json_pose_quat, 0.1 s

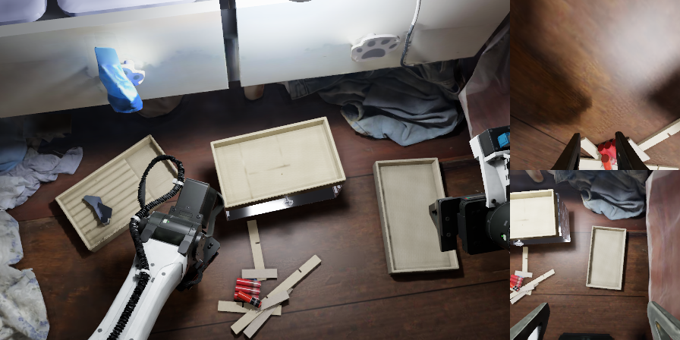R 269 -288 323, 48 2 -88, 2 -100 -1, 94. L 284 121 66, -1 1 -100, 69 -73 -1, 32. Camera 143 26 967, 32 -5 -95, -14 -99 0
{"right": {"position": [0.269, -0.288, 0.323], "rotation": [0.007, -0.968, -0.010, -0.249], "gripper": 0.094}, "left": {"position": [0.284, 0.121, 0.066], "rotation": [0.004, -0.929, -0.369, 0.003], "gripper": 0.032}}

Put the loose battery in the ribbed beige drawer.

{"left": {"position": [0.260, 0.091, 0.076], "rotation": [-0.001, -0.915, -0.404, -0.009]}}
